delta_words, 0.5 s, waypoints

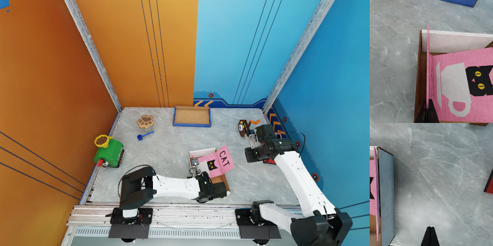R 321 697 360, -5 94 34, 99 0 16, 0. L 55 779 309, -7 62 78, 98 -9 16, 1. Camera 882, 0 77 64, 100 0 0

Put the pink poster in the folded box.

R right 0 L left 8 down 9 tipnear 1 tipleft 3 close 1
